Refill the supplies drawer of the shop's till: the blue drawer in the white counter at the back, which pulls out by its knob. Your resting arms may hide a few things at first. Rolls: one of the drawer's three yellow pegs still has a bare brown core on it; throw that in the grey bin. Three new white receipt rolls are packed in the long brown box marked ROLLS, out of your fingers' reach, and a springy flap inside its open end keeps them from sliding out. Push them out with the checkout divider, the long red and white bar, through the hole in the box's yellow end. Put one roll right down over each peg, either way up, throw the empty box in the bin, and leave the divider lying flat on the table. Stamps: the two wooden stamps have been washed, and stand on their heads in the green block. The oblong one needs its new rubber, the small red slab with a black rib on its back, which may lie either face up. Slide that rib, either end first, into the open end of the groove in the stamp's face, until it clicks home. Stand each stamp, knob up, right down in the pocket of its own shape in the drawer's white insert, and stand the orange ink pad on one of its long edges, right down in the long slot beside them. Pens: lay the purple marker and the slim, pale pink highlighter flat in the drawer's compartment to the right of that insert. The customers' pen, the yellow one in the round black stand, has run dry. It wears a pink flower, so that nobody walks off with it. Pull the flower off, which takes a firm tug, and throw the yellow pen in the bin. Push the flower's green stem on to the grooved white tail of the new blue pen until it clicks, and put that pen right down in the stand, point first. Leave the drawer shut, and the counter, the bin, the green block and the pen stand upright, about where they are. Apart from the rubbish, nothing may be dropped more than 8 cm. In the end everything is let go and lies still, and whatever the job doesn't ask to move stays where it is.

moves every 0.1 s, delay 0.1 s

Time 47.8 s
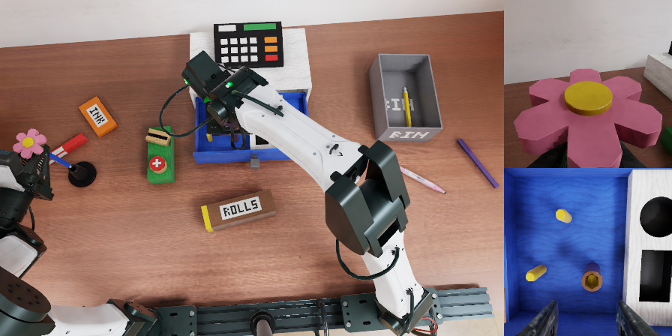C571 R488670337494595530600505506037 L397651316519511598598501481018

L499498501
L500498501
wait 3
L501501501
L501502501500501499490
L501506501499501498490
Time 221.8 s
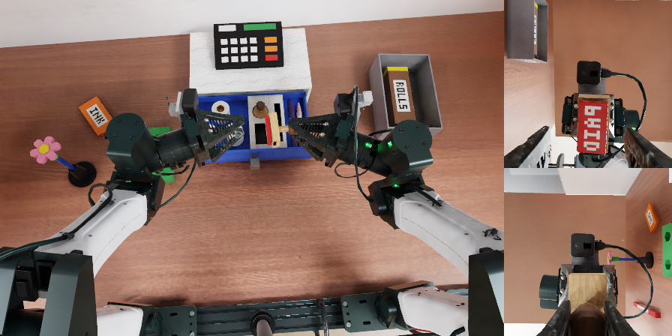C571 R517635320408503539503600499021 L493636320592508539506400505052

R494514562510523471490 L451518566505474522523
R489518570510523464490 L448524570503472524515
R489526564508519459490 L444534563499474527508
R492528555508516457490 L440537557497476529500
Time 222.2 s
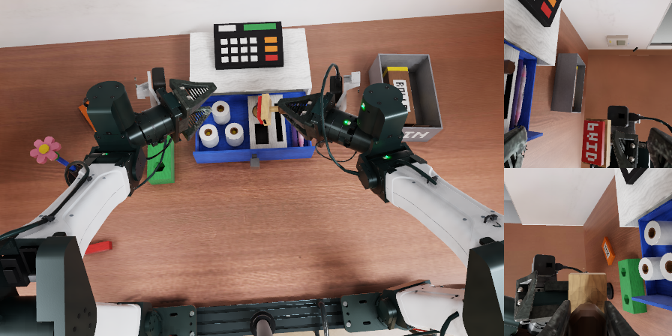C571 R512644337422533552535594492021 L477643341574528561526404513074

R496525542509510455490 L433537548495479533500
R498524532508506453490 L428539541493481535500
R502521523507502452490 L423541530489484537500
R504518518506499452490 L419544523486487539500
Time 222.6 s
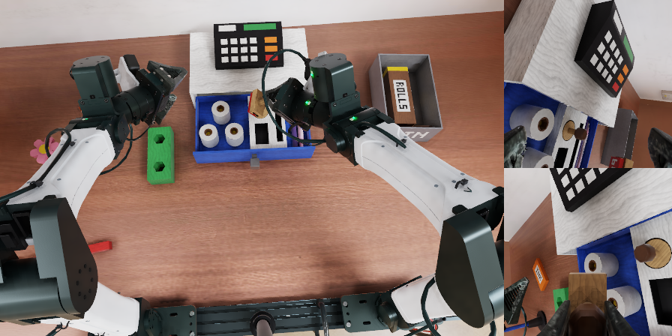C571 R508654345443562554568572489021 L459654354550552569546417530074

R507514512506497453490 L417543511482491539500
R509511508506494453490 L416540503480494540500
R510508501503492455490 L416536490476498539500
R509507497501490457490 L416533482473500539500
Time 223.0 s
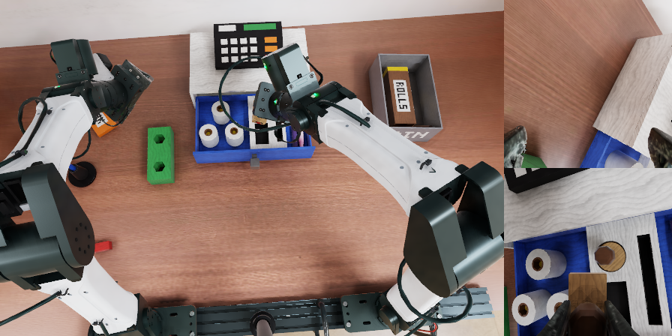C571 R507661344478586547596527496021 L431669357516583554569452554074

R504515497501493471490 L420531472470503535500
R499525497502495483490 L425529466468504530500
R500530497502499491490 L450522473477504519500
R501532496502501495490 L473514484486503509500
